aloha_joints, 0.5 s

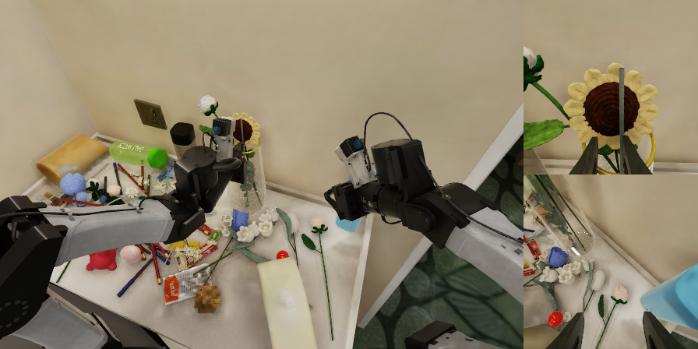R joints 25 60 53 -34 -3 1, 288 -163 215, 66 37 -65, 45 -89 -4, 55. L joints -39 89 48 37 -21 -1, 404 63 249, 95 -31 -6, -31 -95 0, 24. Camera -119 1 704, 68 0 -73, 1 -100 0
[-0.681, 1.546, 0.834, 0.648, -0.365, -0.017, 0.26, 0.440, 1.055, 0.929, -0.588, -0.050, 0.015, 0.59]

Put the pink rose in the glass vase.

[-0.665, 1.236, 0.670, 0.506, -0.296, -0.017, 0.26, 0.610, 1.211, 1.085, -0.802, 0.220, 0.276, 0.59]
